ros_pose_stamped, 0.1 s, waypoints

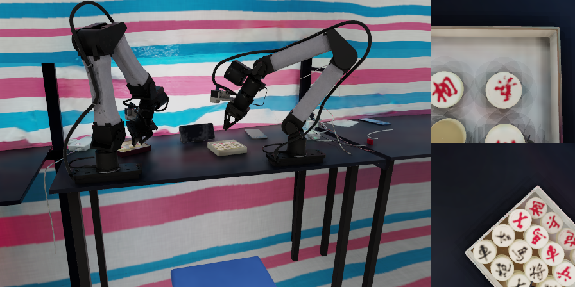R 136 -103 108, 28 42 -86, 83 -56 0, 33. L 250 221 33, 44 24 -86, 48 -88 0, 24. Camera -940 205 377, 93 -23 -29, -24 -97 0
right_pose: {position: {x: 0.1360, y: -0.1029, z: 0.1081}, orientation: {x: -0.853, y: -0.451, z: -0.230, w: 0.122}}
right_gripper: {position: 0.0330}
left_pose: {position: {x: 0.2503, y: 0.2208, z: 0.0330}, orientation: {x: -0.935, y: -0.238, z: -0.253, w: 0.065}}
left_gripper: {position: 0.0243}

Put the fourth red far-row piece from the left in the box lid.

right_pose: {position: {x: 0.1340, y: -0.0981, z: 0.0903}, orientation: {x: -0.860, y: -0.445, z: -0.222, w: 0.116}}
right_gripper: {position: 0.0317}
left_pose: {position: {x: 0.2493, y: 0.2211, z: 0.0270}, orientation: {x: -0.937, y: -0.236, z: -0.248, w: 0.068}}
left_gripper: {position: 0.0182}
